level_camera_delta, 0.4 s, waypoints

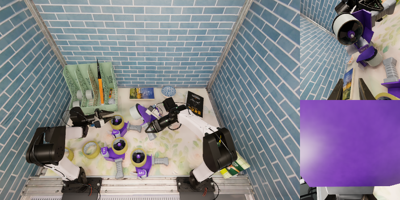R -2 706 364, -82 53 -19, 35 74 58, 32. L -214 687 451, 97 1 26, 15 80 -58, 25. Camera 880, 1 77 64, 100 -1 0

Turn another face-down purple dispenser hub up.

R433458528493500545468 L508504497501503500501
